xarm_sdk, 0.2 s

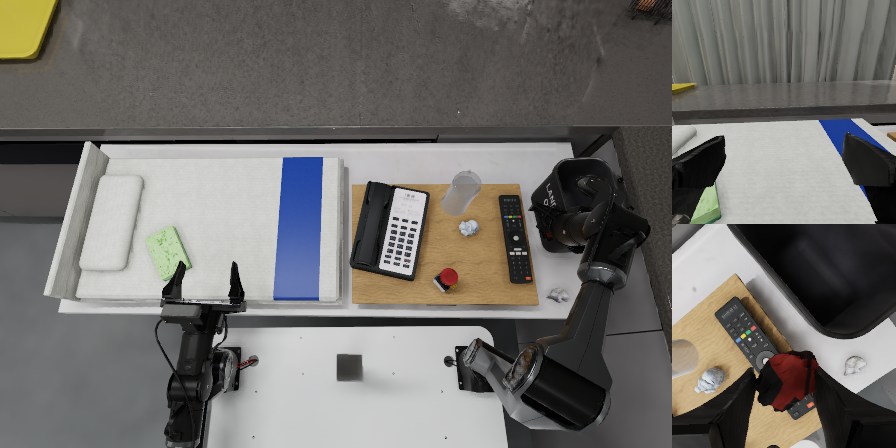R 254 -427 186, 28 -11 -95, -59 -80 -8, 47. L 190 280 192, 100 -4 3, -3 -100 -4, 99. Camera 13 -9 933, 34 3 -94, -1 -100 -4
right.set_servo_cartesian([254.1, -427.4, 185.6, -175.2, -17.0, -38.0])
right.set_gripper_position(401)
left.set_servo_cartesian([190.0, 280.0, 191.7, -53.4, -87.0, -128.7])
left.set_gripper_position(850)

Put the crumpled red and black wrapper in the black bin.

right.set_servo_cartesian([287.2, -490.5, 230.4, -177.9, -26.0, -25.2])
right.set_gripper_position(21)
